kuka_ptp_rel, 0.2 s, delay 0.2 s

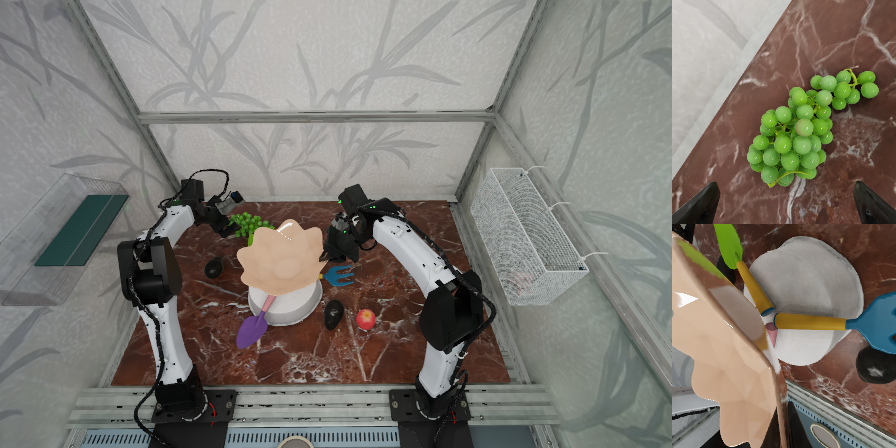R joints 28 104 99 -65 -35 40, 312 -27 221, -2 65 -76, -11 -76 -65, 4. L joints 7 126 104 -33 23 57, 561 309 108, 56 -32 -76, -74 -60 -30, 93. Camera -126 -63 886, 64 0 -76, 0 -100 0

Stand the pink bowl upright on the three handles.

R: PTP_REL {A1 0.55, A2 0.42, A3 -0.36, A4 1.07, A5 -0.14, A6 0.15}
R: GRIP(0.0)
L: PTP_REL {A1 -0.04, A2 0.52, A3 0.04, A4 0.09, A5 0.80, A6 1.79}
L: GRIP(93.5)
